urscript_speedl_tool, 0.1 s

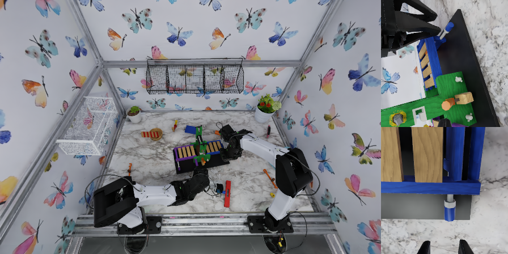R 202 812 429, -6 99 11, 98 3 20, 26. L 76 770 339, 46 48 75, -16 87 -46, 0. Camera 881, 0 78 63, 100 0 0

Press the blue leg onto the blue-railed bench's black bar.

speedl(in_tool([0.001, -0.005, 0.006, 0.00, 0.00, 0.00]), a=5) # right
rq_move(188) # right
speedl(in_tool([0.000, 0.000, 0.000, 0.00, 0.00, 0.00]), a=5) # left
rq_move(255) # left
